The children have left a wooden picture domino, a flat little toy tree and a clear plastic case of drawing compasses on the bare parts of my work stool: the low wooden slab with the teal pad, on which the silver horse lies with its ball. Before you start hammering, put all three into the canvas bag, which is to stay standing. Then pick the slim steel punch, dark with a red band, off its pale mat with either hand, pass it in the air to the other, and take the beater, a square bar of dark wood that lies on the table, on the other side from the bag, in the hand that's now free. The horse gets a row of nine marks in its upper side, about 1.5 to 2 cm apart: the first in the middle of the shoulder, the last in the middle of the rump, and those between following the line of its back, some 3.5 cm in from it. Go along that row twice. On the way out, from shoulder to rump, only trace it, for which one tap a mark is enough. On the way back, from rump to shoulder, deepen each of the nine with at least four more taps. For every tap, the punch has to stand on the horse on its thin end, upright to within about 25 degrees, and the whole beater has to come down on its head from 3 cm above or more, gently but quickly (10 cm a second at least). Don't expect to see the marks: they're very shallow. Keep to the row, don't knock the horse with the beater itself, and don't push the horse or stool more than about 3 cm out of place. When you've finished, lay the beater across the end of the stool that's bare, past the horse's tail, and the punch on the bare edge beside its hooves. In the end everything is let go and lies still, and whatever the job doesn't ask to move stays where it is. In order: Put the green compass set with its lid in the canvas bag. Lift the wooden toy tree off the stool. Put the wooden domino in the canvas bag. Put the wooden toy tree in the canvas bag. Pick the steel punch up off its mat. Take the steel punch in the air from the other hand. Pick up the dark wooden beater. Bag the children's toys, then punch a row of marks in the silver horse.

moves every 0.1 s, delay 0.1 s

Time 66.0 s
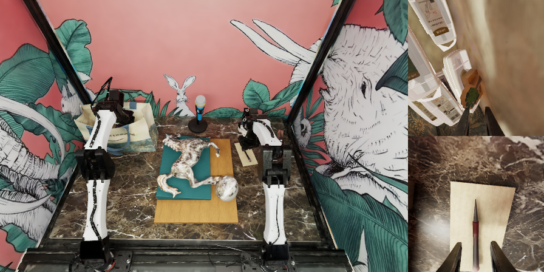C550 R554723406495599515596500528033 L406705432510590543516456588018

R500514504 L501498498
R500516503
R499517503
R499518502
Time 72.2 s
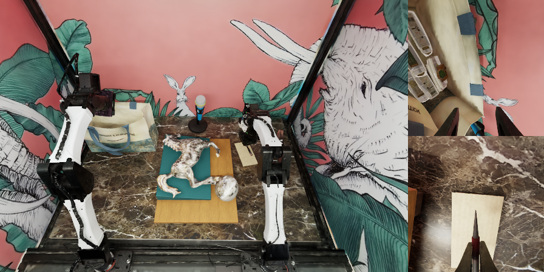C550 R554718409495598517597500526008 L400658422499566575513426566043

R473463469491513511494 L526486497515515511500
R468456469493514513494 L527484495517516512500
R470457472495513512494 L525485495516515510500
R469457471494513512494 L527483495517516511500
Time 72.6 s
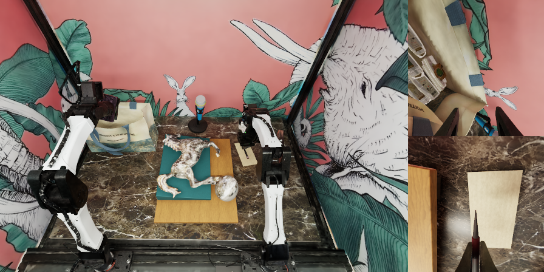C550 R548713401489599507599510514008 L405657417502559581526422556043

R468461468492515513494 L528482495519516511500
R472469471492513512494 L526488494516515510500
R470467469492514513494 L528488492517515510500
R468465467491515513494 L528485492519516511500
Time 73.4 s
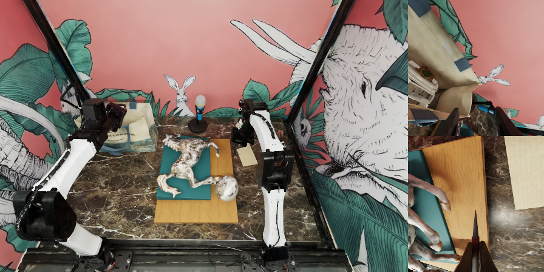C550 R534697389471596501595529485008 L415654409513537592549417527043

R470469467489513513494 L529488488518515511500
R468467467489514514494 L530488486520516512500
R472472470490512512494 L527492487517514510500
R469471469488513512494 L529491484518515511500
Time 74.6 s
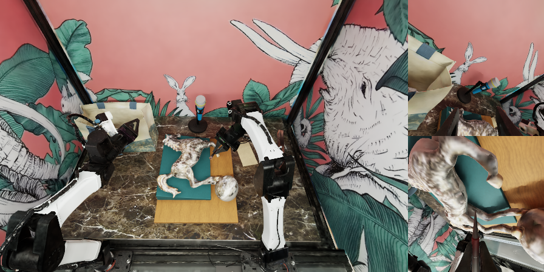C550 R509682371444582488571541443008 L431655392537506593569431477043

R456473471480513516494 L537496467525519514500
R455471474480513516494 L537494465526519514500
R456471477479513517494 L537493464527519514500
R457472478478513517494 L536492462528519515500
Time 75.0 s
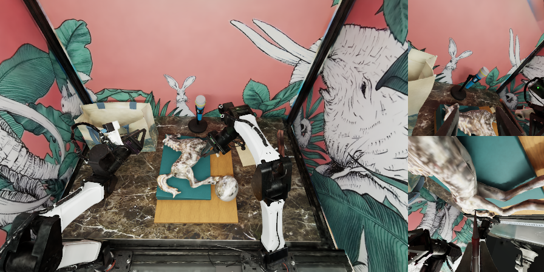C550 R496678365433572482559536428008 L439658383550495586571445456043

R458472479477512517494 L536493460528519515500
R460471481478511517494 L536495459528518515500
R462470482479510516494 L536498459528518514500
R471472485483508514494 L535501459528518514500
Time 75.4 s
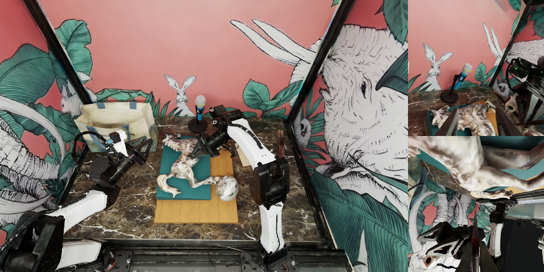C550 R484674360423559476545525415008 L447658372564484575568466435043

R478474488487506512494 L534504460527518514500
R487478492492503510494 L535507460526518515500
R492482493495501508494 L536507459526518514500
R495485492498499506494 L541507463525517514500
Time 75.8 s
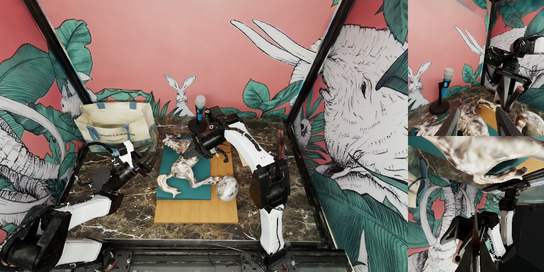C550 R478671359417550475537517409008 L456659362577476559559490420043

R497487491499499505494 L544508467524516513500
R497487491499499505494 L533507478518511510500
R497488491500498505494 L530502492512507507500
R498489491500498504494 L527496503507503504500
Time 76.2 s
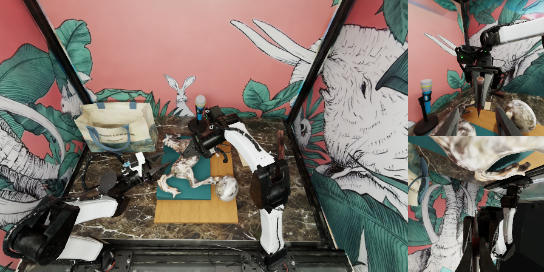C550 R478670359416548475536516408008 L467660353586474543547511412043

R499492493500499503494 L530494508504503503500
R500496496 L526499511
L522505513499500503500
L519508511498499503500
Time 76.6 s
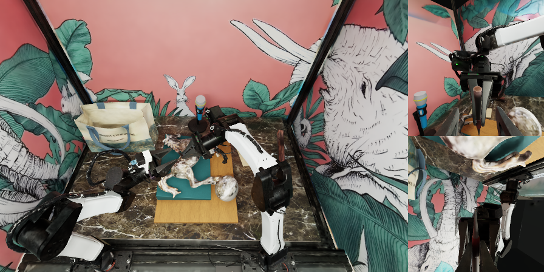C550 R477667356414545474537518409008 L474655353588471539544517412043

R500502501 L517508510498500503500
R500502501 L515507509498500503500
R500502501 L515506509498500503500
R500502501 L516507508498500503500
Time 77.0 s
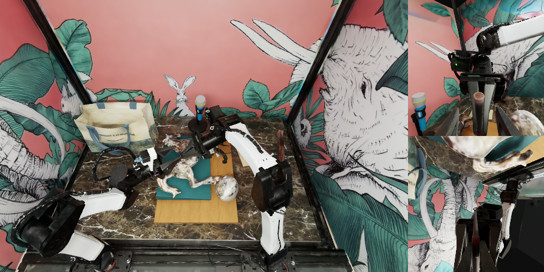C550 R477667356414545474537518409008 L477655355587472539545517412043

R500502501 L516508507498501503500
R500502501 L514509506498501503500
R500502501 L511509505498501502500
R500502501 L509509504
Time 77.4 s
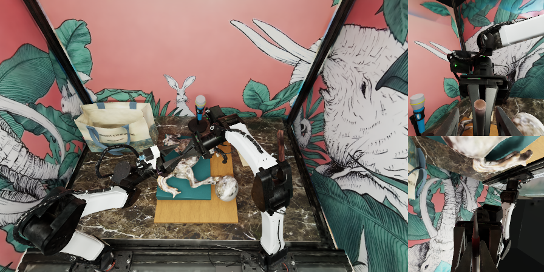C550 R477667356414545474537518409008 L479654356587472540545517412043

L509509503
L508508503
R500502501 L508507502
L507506502
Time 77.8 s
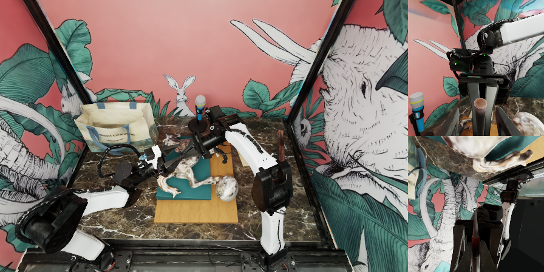C550 R477667356414545474537518409008 L480655357588473540545516412043

L504503500
L502501500
hold
hold
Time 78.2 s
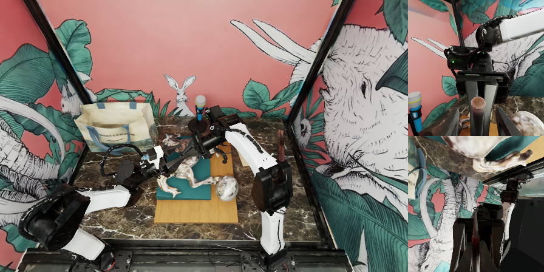C550 R477667356414545474537518409008 L481656357588474539544516412043

hold
hold
L500501500500500501460
L500501500500500501460
L500500500500500500478
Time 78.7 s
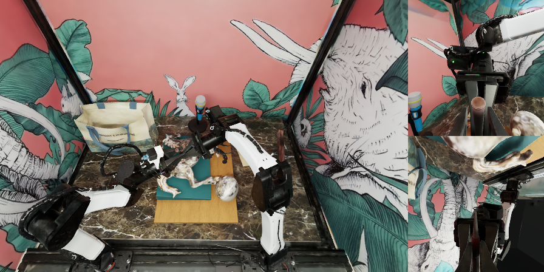C550 R477667356414545474536518409008 L481657357588474539544517412016

L500500500500500500492
L500500500500500500492
L500500500500500500492
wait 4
R500501500500500499534
R500501500500500499534
R500501500500500499525
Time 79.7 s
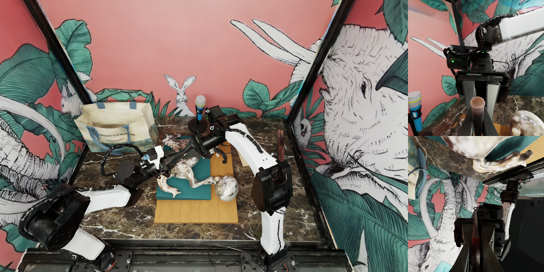C550 R477667357414545474536518409028 L481657357588475539544517412009

hold
R500498500
R500497500
R500497500
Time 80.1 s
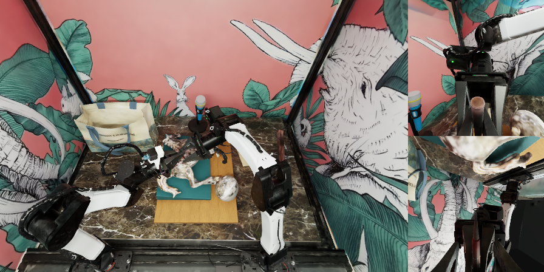C550 R477668357415545475536517408040 L481657357588475540544516412009

hold
R505497501
R510495503
R522490507
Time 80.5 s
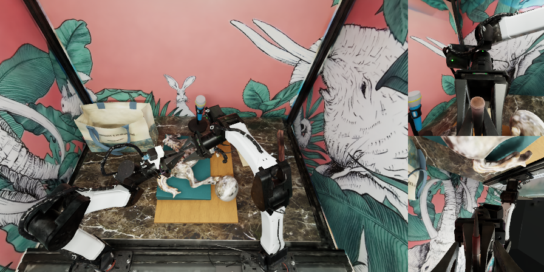C550 R477667357415546474537517409040 L481657357588475540544516412009

R533486510
R531489508
R535500504504499497500
R536510500507497493500
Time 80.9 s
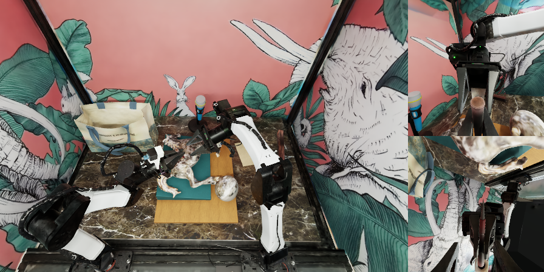C550 R485663361415547477536520409040 L481657357588475539544517412009

R534513500509497492500
R538516504513497489500
R542520507515497487500
R536518504513497488500
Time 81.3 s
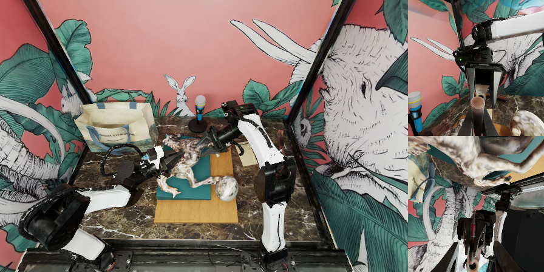C550 R495667362419555480540525412040 L481657357588474539544517412009

R538519503514496487500
R541519502515496486500
R537513501515496488500
R540511503517496488500 L501501506499500501492
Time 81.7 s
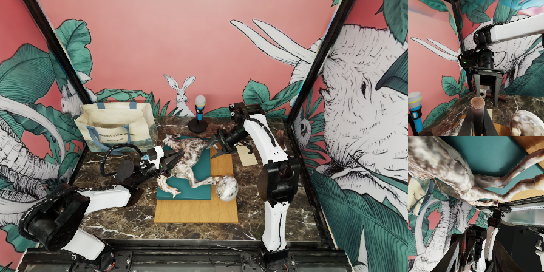C550 R505674365428567484546528416040 L481657357588474539544517412009

R542510506519495487500 L502501511498500502492
R537509505517496489500 L502502512497500502492
R539510507517496488500 L504507523493501504492
R541512508518495486500 L506512534490501507492
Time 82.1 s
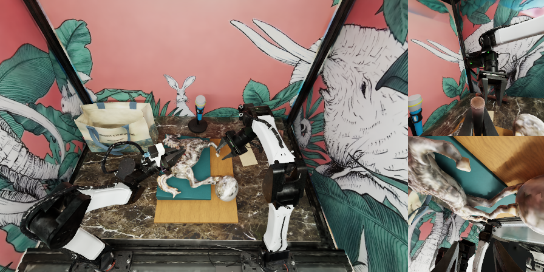C550 R516679367437577491552533421040 L482655359588474539544517412009

R537509508517495488500 L505513537489501507492
R539509509517495487500 L504516539487501508492
R540509510518495486500 L504520539486502508492
R538508509517495487500 L504520539486502508492
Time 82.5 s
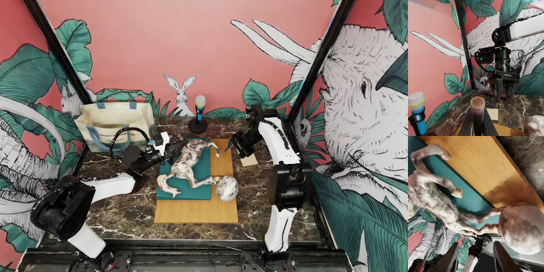C550 R526684369446584498559536428040 L485655370589480540544515411009

R540508510517495486500 L504522541485502508492
R542508512518494486500 L504524541484502508492
R540508512517495486500 L504523537485502508492
R543508513518494485500 L503526538485502508492
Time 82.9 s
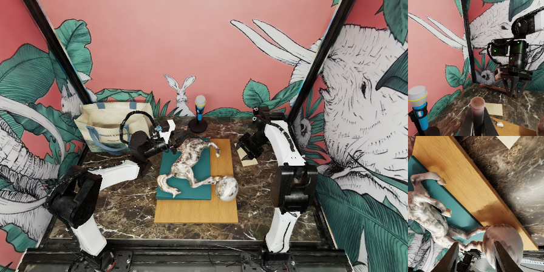C550 R537689372457590506567536435040 L487658383590489541542510410009

R545508515519494484500 L502529538485502508492
R539505513518495486500 L502527533487501507492
R541505515518495485500 L500525524489501506492
R543505516519494484500 L499521516491501505492
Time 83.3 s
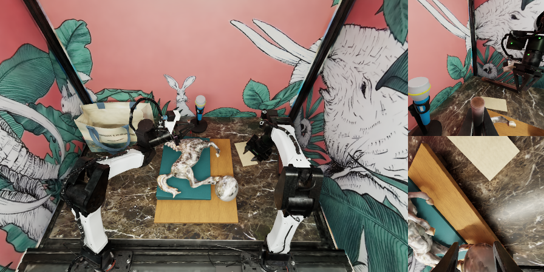C550 R548693374468594515574534442040 L489663395591499542542502409009

R539503515518495486500 L498515511494502504492
R542503516518495484500 L496511508495501503492
R544503518519494483500 L495510504497501502492
R539501517518494485500 L495508502497501502492
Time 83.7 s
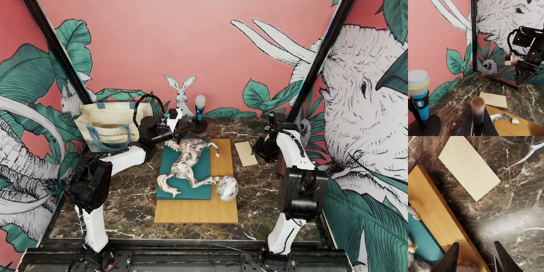C550 R559698377479594525581532450040 L490666398591503541541499409009

R542501518518495484500 L496507502
R544501520519494483500 L496507502
R539499518518495484500 L496506503
R541500520519495483500 L496505503
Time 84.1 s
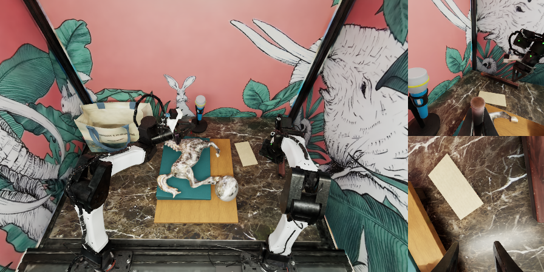C550 R570702381489593535587526457040 L489666398591504541541498409009

R543499522520495482500 L498504502
R539497520519495484500 L499502500
R541498522520495483500
R541499524520495482500
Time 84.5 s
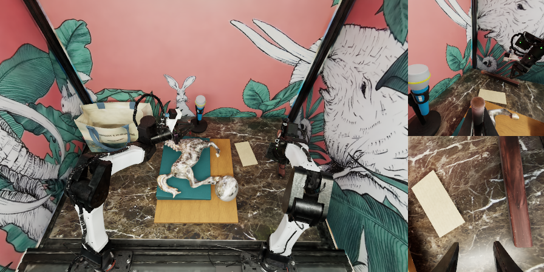C550 R580707384499589545591519464040 L489668398591505540541497409009

R538500522519495483500
R534501522517496484500
R529502521515497486500
R525505519513497488500
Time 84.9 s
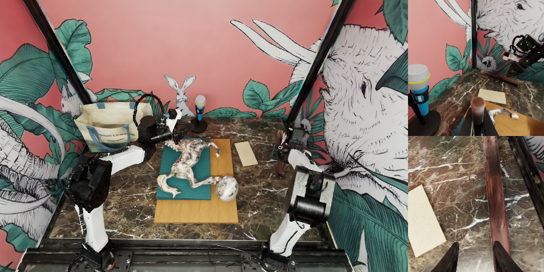C550 R589710389507582556595511471040 L489668398591506540540497409009

R522507515511498490500
R520505512509499491500
R518502510508499492500
R514499508507500494500
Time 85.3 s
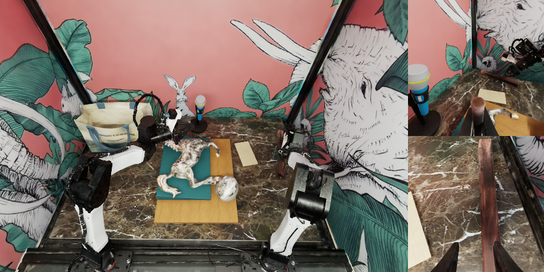C550 R593713392511578562596506474040 L489668398591506540540497409009

R514500506506500495500
R513503504506500495500
R513506504505500495500
R513507504505500495500
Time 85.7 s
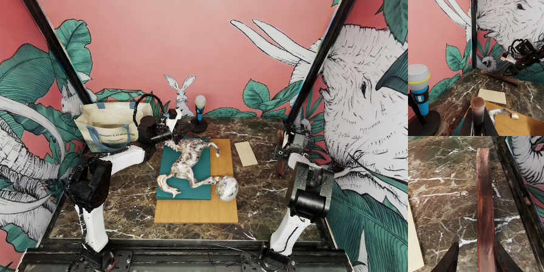C550 R595713394513575565597504476040 L489668398591506540540497409009

R511504504505501496500
R510500502505501497500
R509498501504501497500
R509498501504501497500
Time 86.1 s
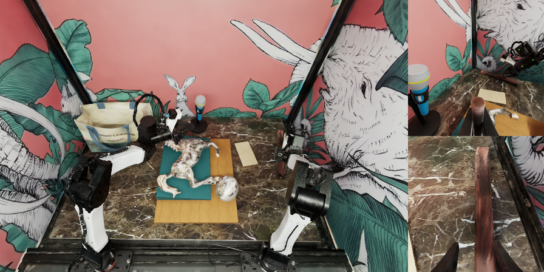C550 R596715395514574566597502477040 L489668398591506540540497409009

R508498500503502498500
R508499500503502498500
R507499499502502498500
R505499500
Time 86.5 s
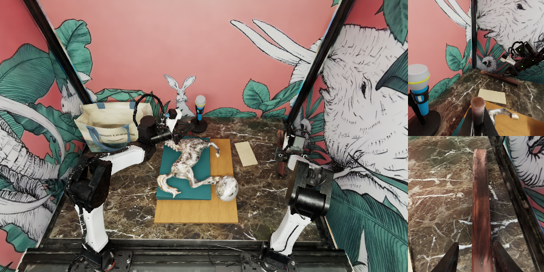C550 R597715395515573567597502476040 L489668398591506540540497409009

R502498501
R501498501
hold
hold
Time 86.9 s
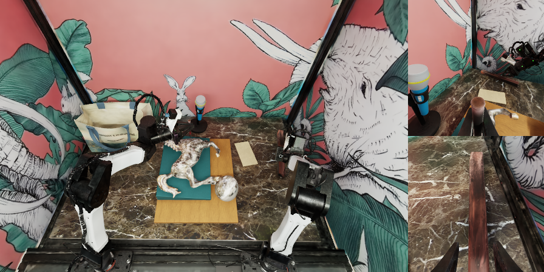C550 R598715395517571568597501475040 L489668398591506540540497409009

hold
R501503502500499501516
R502506506500499501516
R504514512500499501509
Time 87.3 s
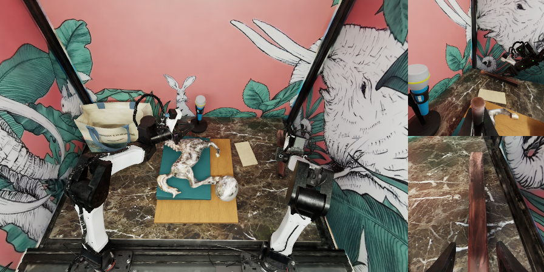C550 R599715395517571568597500475051 L489668398591506540540497409009

R505518516
R504513516
R504506516
R504501516504499499500
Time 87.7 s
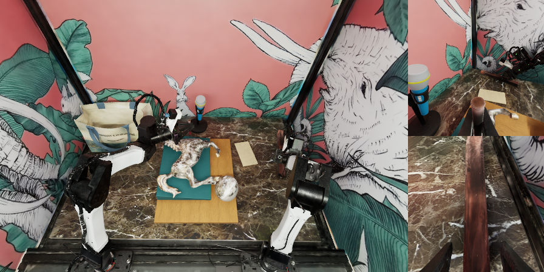C550 R599723396516574565597501475056 L489668398591506540540497409009

R504501516504499499500
R503503514503499499500
R502503512
R502502512
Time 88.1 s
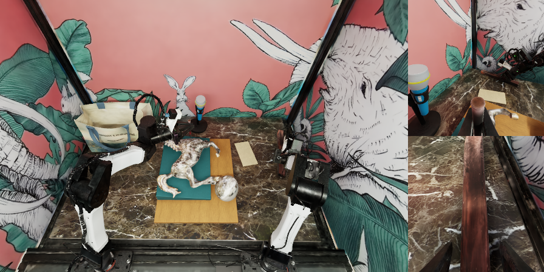C550 R600725398517573566597500475056 L489668398591505540540497409009

R501501513
R501502513
R501500512
R500498511
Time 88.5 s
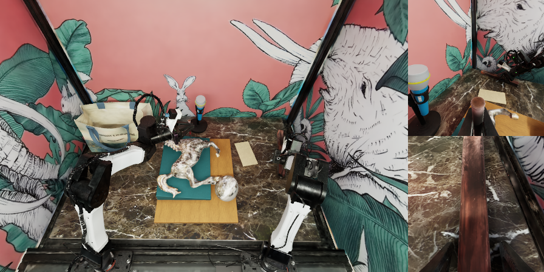C550 R601728399517573566597500475056 L489668398591505540540497409009

R499496510
R499495510
R499496509
R499496508
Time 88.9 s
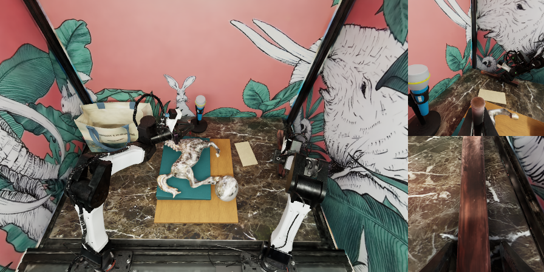C550 R601728400517573567597500475056 L489668398591505540540497409009

R499497507
R499498504
hold
hold
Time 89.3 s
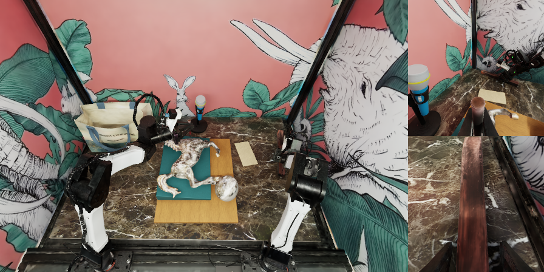C550 R602727402517571568597500475056 L489668398591505540540497409009

hold
R500500500500500501460
R500500500500500501460
R499500500500500501462
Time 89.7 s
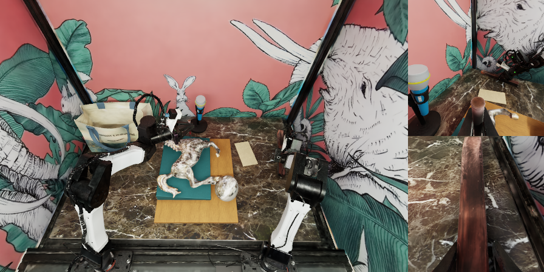C550 R602727402517571568597500476035 L489668398591505540540497409009

R499500500500500500470
R500500499500501500470
R501500499500501500470
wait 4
R500497499
R500494500
R500481500
R500468499
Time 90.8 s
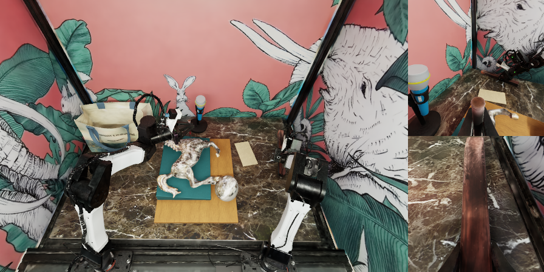C550 R601727402517571568597501476031 L489668398591505540540497409009

R491456498500499504490
R483446496502498507490
R480443499504498508490
R471443502507497511490
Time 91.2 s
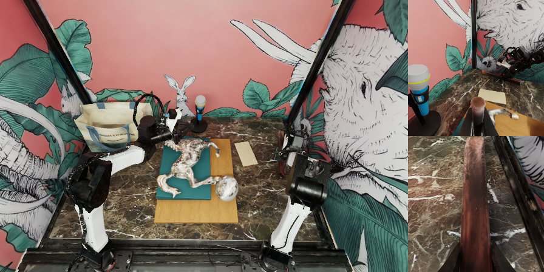C550 R600722399514576564597504474031 L489668398591505540540497409009

R462446502508495514490
R458451500507495516490
R454453499507494518490
R453454498507494519490
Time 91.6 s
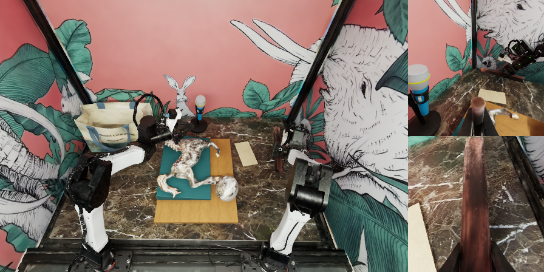C550 R591713398503576565596517476031 L489668398591505540540497409009

R456456498508494518490
R454456497508494519490
R453456496507494520490
R455460494506494519490
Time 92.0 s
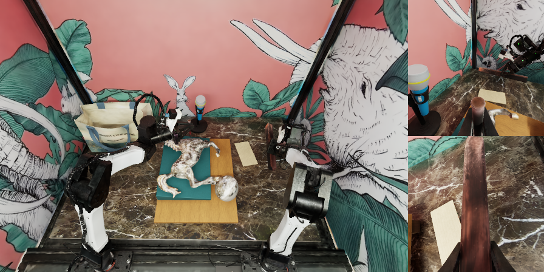C550 R579706398488573567592533480031 L489668398591505540540497409009

R452462492506494519490
R451462491505494520490
R454464491505494519490
R453462491505493520490
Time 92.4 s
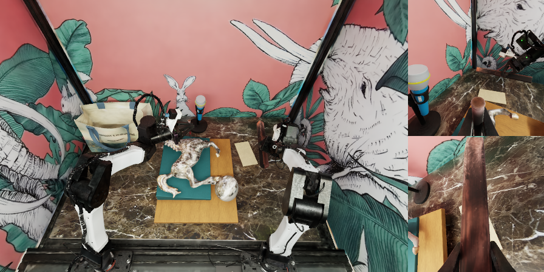C550 R567699397474569568585549482031 L489668398591505540540497409009

R453461490505493521490
R456462490505493519490
R454460489506492520490
R453458489507492521490
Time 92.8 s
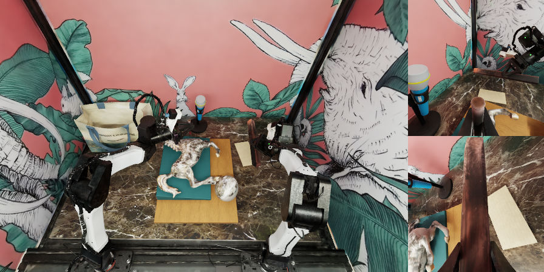C550 R555694395460563566575564484031 L489668398591505540540497409009

R456459490507492520490
R455455491507492520490
R454452492508492521490
R458454492508492519490
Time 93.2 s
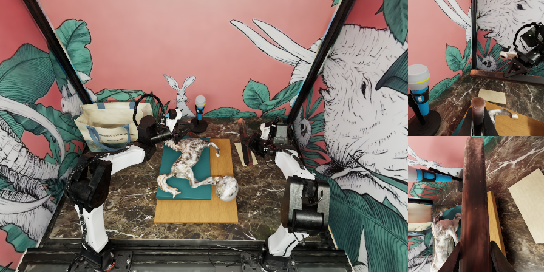C550 R544689393447555564563576486031 L489668398591505540540497409009

R457452490508492520490
R456451490507491521490
R460452490508492519490
R458450489508491520490 L500505500
